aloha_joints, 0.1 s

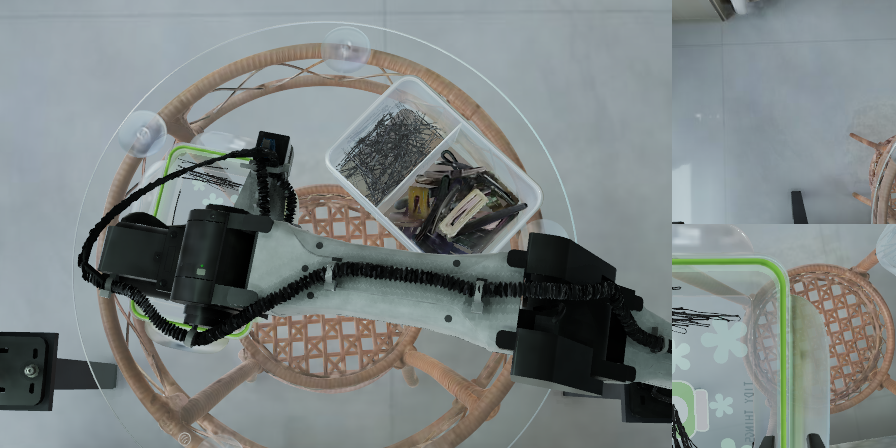R joints 81 146 134 -78 20 91, 135 75 53, 34 -6 -94, -18 -98 -1, 15. L joints 13 77 97 -84 7 12, 274 444 314, 46 -1 -89, 0 -100 1, 94. Camera -8 -6 854, 20 1 -98, 2 -100 -1
[0.230, 1.337, 1.699, -1.460, 0.115, 0.202, 1.00, 1.413, 2.548, 2.339, -1.364, 0.352, 1.595, 0.16]

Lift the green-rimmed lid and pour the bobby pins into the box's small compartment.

[0.230, 1.337, 1.699, -1.460, 0.115, 0.202, 1.00, 1.412, 2.548, 2.320, -1.343, 0.349, 1.597, 0.15]
